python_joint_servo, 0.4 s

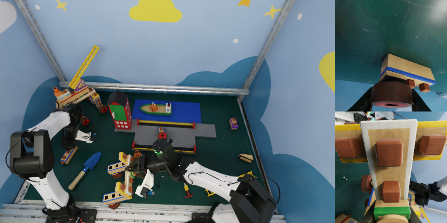R joints 52 78 43 7 -41 -104, 149 59 177, -10 92 -38, 7 38 92, 31. L joints 6 106 75 -61 -22 82, 315 408 61, -8 38 -92, -97 -24 -1, 51. Camera -115 -76 901, 62 -1 -78, 3 -100 3
right.servo_j([0.913, 1.370, 0.744, 0.118, -0.711, -1.807])
right.gripper.move(0.031)
left.servo_j([0.107, 1.851, 1.303, -1.059, -0.390, 1.437])
left.gripper.move(0.051)

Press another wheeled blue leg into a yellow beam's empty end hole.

right.gripper.move(0.000)
left.servo_j([0.088, 1.754, 1.196, -1.066, -0.368, 1.407])
left.gripper.move(0.011)
